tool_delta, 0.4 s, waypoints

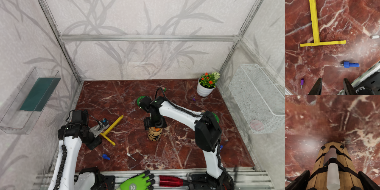R 78 809 399, 0 100 -1, 99 0 15, 79. L -231 745 300, 18 95 26, 75 4 -66, 35. Camera 885, 0 78 63, 100 -1 0

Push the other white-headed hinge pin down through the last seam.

R500500500500500501492 L509534523479499541501
